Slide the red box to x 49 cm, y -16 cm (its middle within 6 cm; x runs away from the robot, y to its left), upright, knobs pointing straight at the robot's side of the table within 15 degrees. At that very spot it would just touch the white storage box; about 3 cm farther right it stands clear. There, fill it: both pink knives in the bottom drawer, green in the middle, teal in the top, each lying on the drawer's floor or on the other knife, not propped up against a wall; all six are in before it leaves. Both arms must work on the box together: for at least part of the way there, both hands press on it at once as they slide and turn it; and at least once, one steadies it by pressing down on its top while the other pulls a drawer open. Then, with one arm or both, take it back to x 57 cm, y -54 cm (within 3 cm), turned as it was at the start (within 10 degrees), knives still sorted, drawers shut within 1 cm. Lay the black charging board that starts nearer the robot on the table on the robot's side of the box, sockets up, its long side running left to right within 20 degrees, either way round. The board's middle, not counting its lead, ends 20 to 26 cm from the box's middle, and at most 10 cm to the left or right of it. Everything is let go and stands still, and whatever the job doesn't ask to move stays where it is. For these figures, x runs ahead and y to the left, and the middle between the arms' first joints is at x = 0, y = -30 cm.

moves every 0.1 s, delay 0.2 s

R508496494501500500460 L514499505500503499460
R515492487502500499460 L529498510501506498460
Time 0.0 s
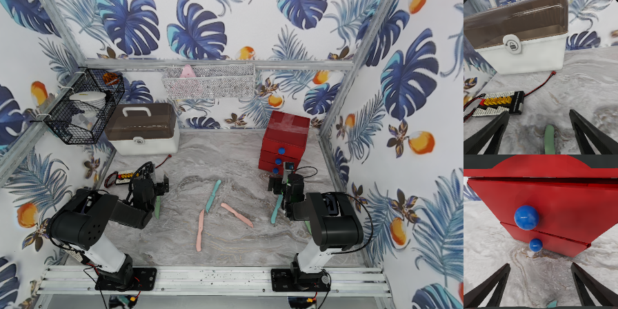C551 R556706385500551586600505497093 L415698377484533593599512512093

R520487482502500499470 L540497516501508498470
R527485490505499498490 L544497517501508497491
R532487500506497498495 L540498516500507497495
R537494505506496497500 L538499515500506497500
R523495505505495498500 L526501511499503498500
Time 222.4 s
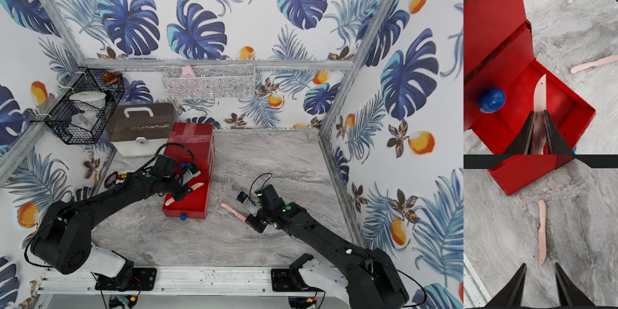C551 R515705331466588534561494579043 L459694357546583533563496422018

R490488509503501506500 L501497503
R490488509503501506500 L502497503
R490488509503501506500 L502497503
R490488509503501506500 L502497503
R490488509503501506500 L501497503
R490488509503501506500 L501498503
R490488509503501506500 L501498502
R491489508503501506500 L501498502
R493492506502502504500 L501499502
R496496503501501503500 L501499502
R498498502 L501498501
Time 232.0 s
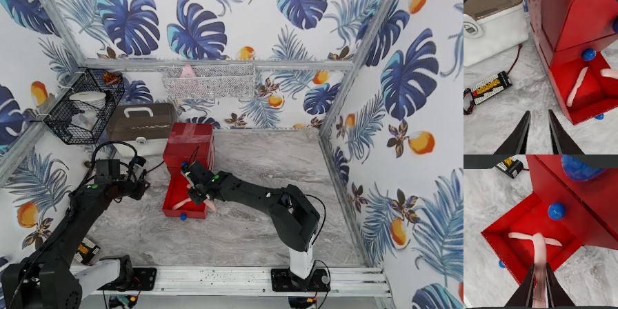C551 R460694355466585540571495570017 L416680356524577559594497465030

R475501512 L487495491500494499500
R484500509 L493494493500496499500
R487499507 L497495494
R489498507 L499497495
R487497509 L498496495500498499500
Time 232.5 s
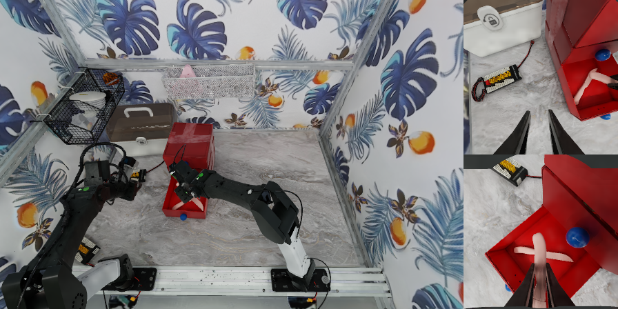C551 R450697358467586540572495569017 L410679355519577561596497474030

R488498508 L499496496
R490498506 L499495496
R491497506 L500495496
R491497506 L499495496
R491497506 L499495496
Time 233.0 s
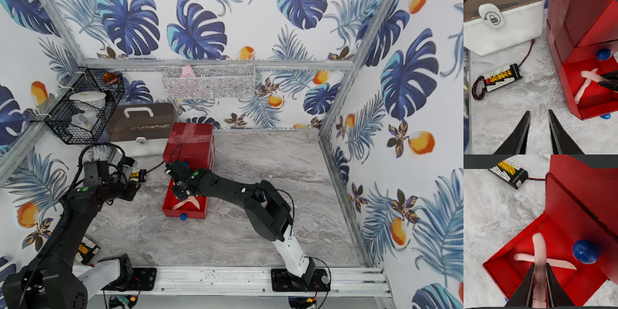C551 R446699361468586540573495569017 L409679354519577561597496475030

R493497505 L499495496
R496496503 L500495496
R497495502 L501495496
R497494502 L501495496
R497494502 L501495497
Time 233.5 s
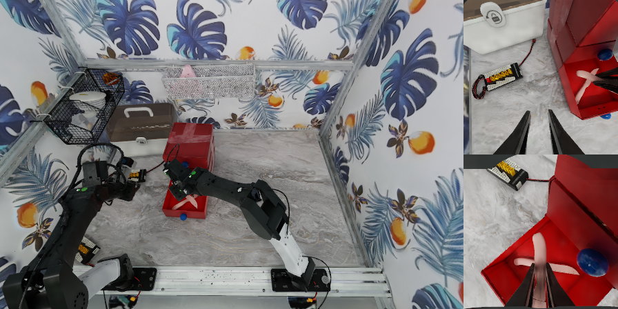C551 R444700362468586540573495568017 L408679354519577561597496475030

R498494502 L501497499
R498494502
R498494502
R498494502
R498494502
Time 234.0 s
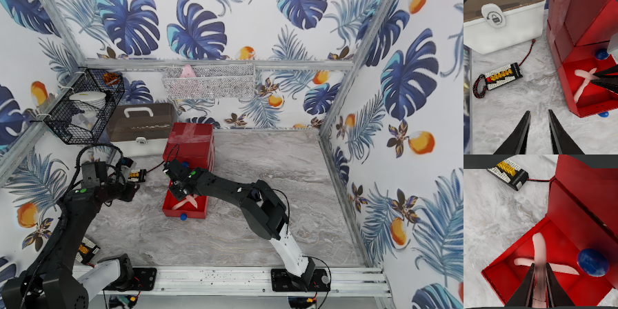C551 R444700362468586540573495568017 L409679353519577561597496475030

R498494502
R498494502
R498496501
R499497501
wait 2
R500505505
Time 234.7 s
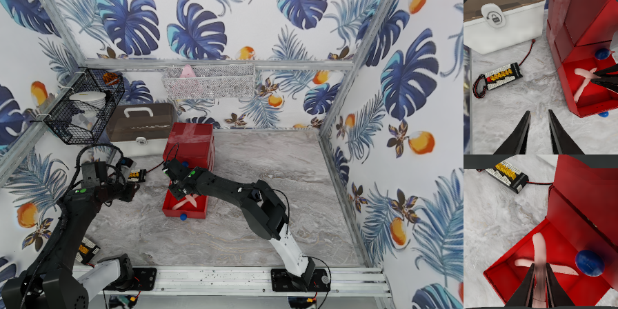C551 R443699362467585541573495568017 L409678353519577561597496475030

R500510510
R500520511
R500527511
R499529508
R501530506
R502529504
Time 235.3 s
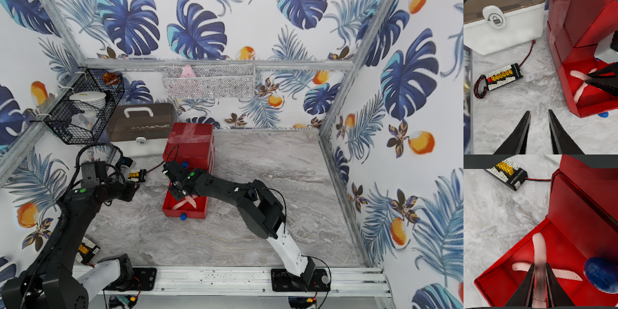C551 R442703363468585541573495568017 L408678353519577561597496475030

R501523504
R501519504
R502516503
R503517502
R504518502
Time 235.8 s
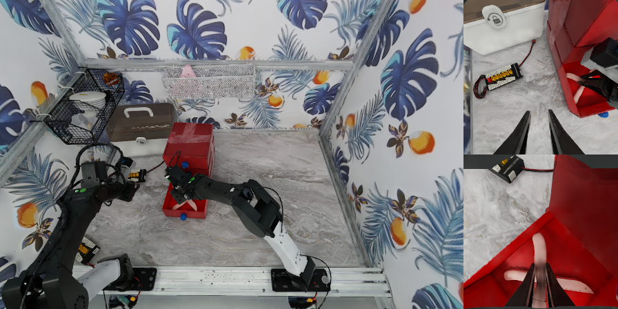C551 R442711364467585541573495568017 L408678353519577561597496475030

R504518502
R504518502
R504516502
R504513502
R505510501
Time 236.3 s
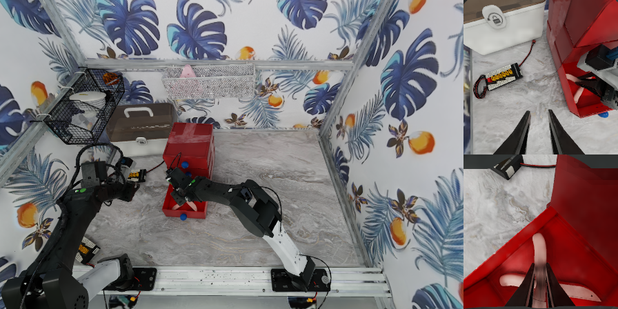C551 R442714364467585542573495568017 L408678353519577561597496475030

R505509501
R506509501
R506509501
R506509501
R506509501
R506509501
R505509501
R506509500
R506509500
R506509501
R505508501
R505508501
R505508501
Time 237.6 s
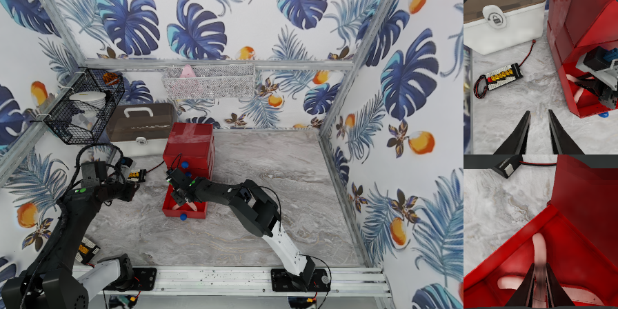C551 R441715365467584542573495568017 L408678353519577561597496475030

R505508501
R505508501
R505508501
R505507500
R503505500
R500502499
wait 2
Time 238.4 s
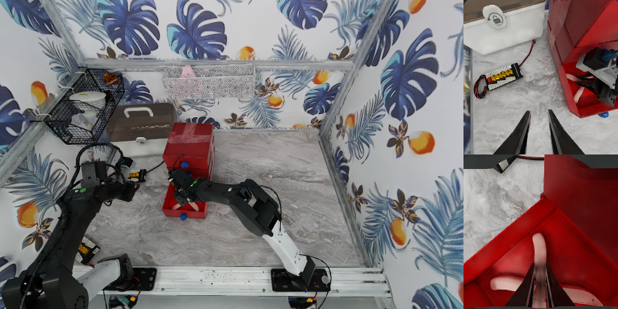C551 R443717365468585542574495567017 L408678353519577561597496475030

hold
R499500499500499501514
R500501499500499501514
R500501499500499501512
hold
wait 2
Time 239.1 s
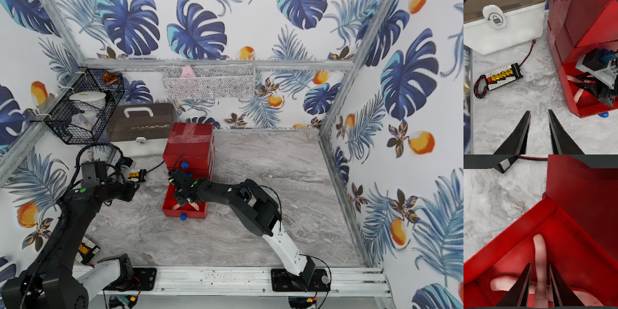C551 R443718365466585542573495568029 L408678353519577561597496475030

R501492498
R501486497
R501474495 L507506488502498499500
R501462493 L514513477504496499500
R500449494 L520519467505495499500
R497447497502501503500 L515515475504496499500
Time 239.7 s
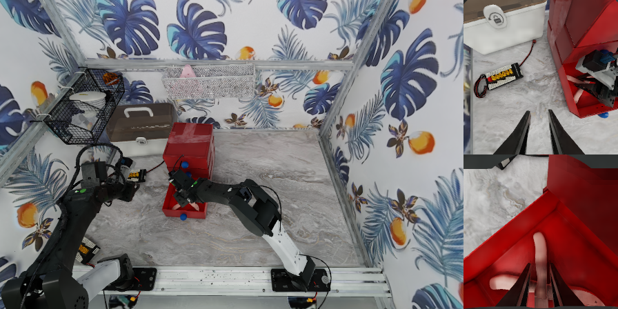C551 R443718365467585541573495568029 L408678353518577561597496476030

R496443496503501504500 L512515478504494499500
R498445493502501503500 L512518477505493499500
R500446490502501502500 L518526469504493498500
R500454492502501502500 L510517477504493498500
R511459492505503505500 L510518481504491498500
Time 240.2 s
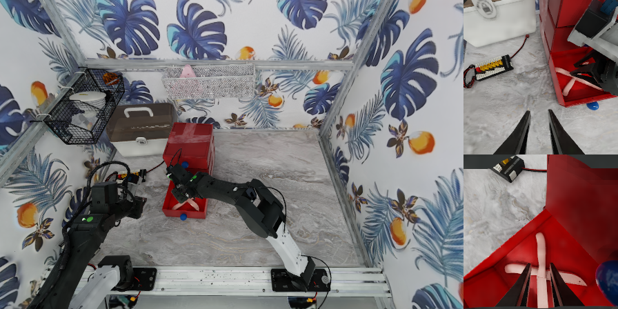C551 R444707363468586540572495569029 L418685340518572567597497478030

R521464492508505507500 L512525481502490499500
R528468492510506509500 L518532476503490499500
R529469496513507512500 L516532483504487499500
R527469501516508515500 L512533491505483499500
R528471503517508516500 L510531498507480499500
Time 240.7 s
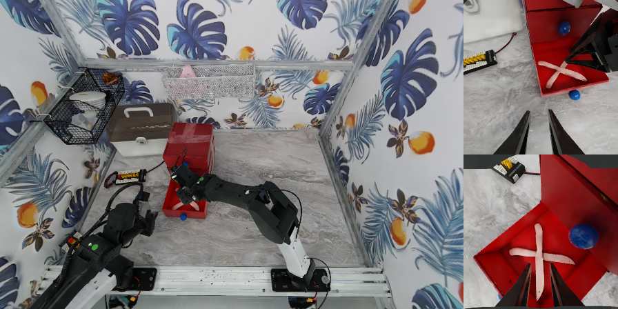C551 R450701359467584543573494568029 L428690331522567571597495476030

R528471511518509517500 L513528509510480497500
R527470517519509518500 L516523518513481495500
R524470520519509517500 L516515522514483493500
R524472525520508517500 L513502534517487491500
R524474528521508518500 L512491545519491489500
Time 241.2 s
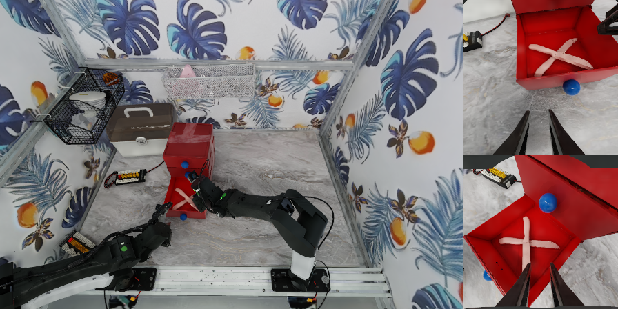C551 R466700357462572557578493562029 L438707327510568573599501485030

R520475527519506517500 L507487545518494490500
R521475531520507517500 L506486546517498494500
R519473534521506517500 L508486546516502496500
R517475532520505516500 L508486544515503496500
R516481532519504515500 L510484546516504496500
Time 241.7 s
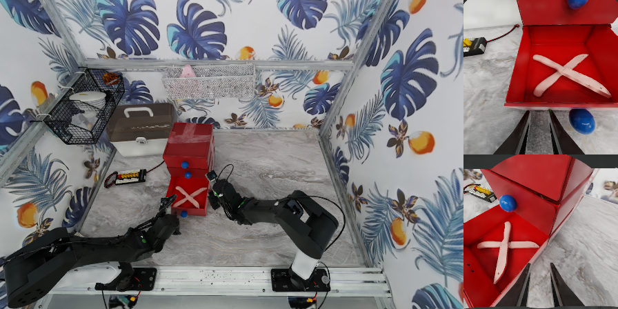C551 R477701365460559570584494554029 L440710339504559581600498497030

R515485531518503514500 L513479549517504495500
R513485527516502513500 L513478547516504495500
R509483528515502512500 L513477548516504495500
R505480529514501511500 L512477549516504496500
R500481522511500508500 L510480538514504497500
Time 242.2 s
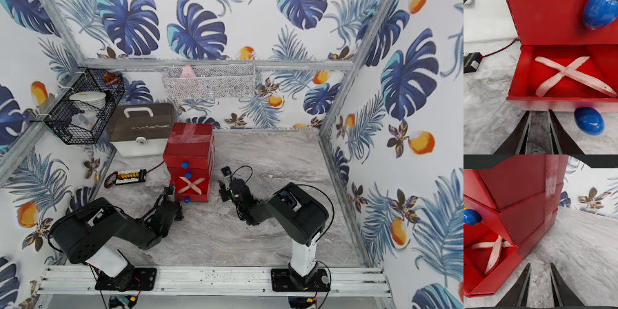C551 R488700378460539583589496545029 L440712356504550586600497497030

R495480523509499507500 L509480535512504497500
R492477527509499506500 L508482532510504498500
R491479529507499505500 L506485534508502498500
R491484526505499504500 L505488532506502499500
R493488521504499503500 L503489520505502499500
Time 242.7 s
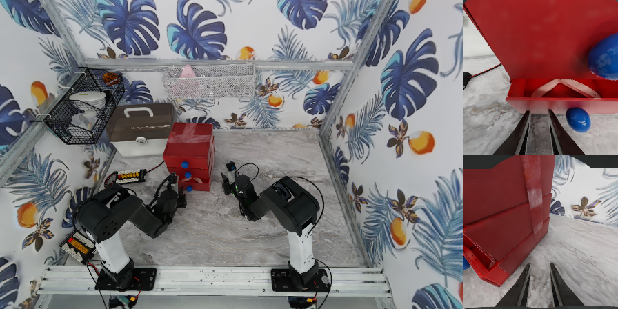C551 R490699386460530586590498543029 L442709369506543590600495495030

R493491517503499502500 L502492510504502500500
R494493512 L500495498503502500500
R495493510 L500495491503501500500
R495493507 L499495491503501500500
R496494506 L498496486
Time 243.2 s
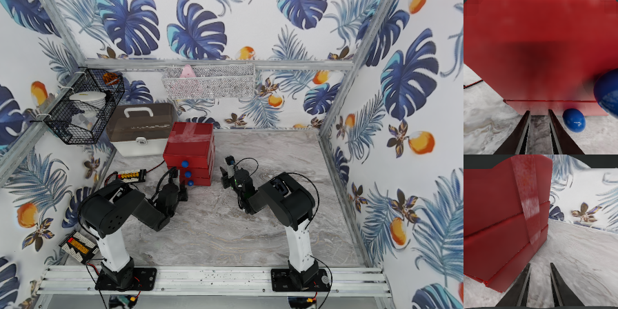C551 R489696394458526587590499543029 L444708376507540591600494495030

R496495505 L498495485
R496495505 L499494485
R497495505 L498492487503500500500
R497495505 L497491488504499499500
R497495504 L497492487503499499500
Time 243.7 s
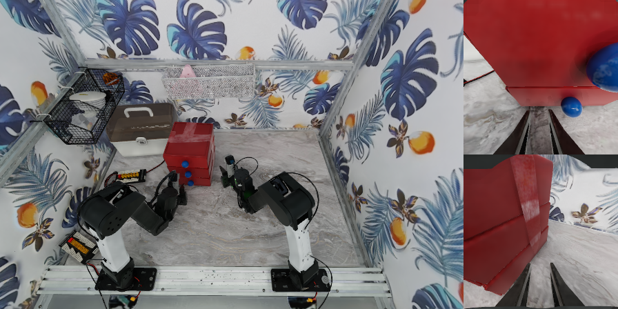C551 R488696394458526587590499544029 L443709372508541591600495493030

R497494504 L497493487503499499500
R497494504 L497492490503499499500
R497494504 L496493493503499499500
R497495504 L496493495503499499500
R497494504 L497494496503499500500
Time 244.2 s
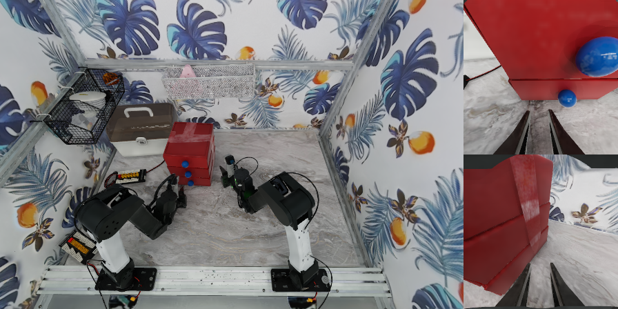C551 R489696394458526587590499544029 L444708369509540591600495493030

R497495504 L497494496
R497496504 L497494496
R497496503 L497494496
R497496503 L497494496
R498496503 L497495496
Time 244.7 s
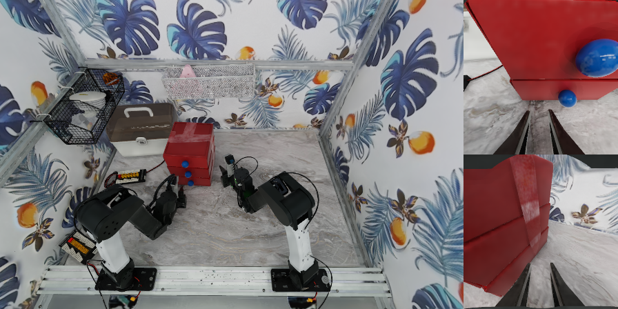C551 R488696395458525587590499544029 L443708368509540591600495493030

R498496503 L497495496
R498496503 L497494496
R498496503 L497495496
R498496503 L497495496
R498497503 L497495495
R499498502 L497495496
L497495496
L497495495
L497495495
R499501500499500500540 L484492490503502500500
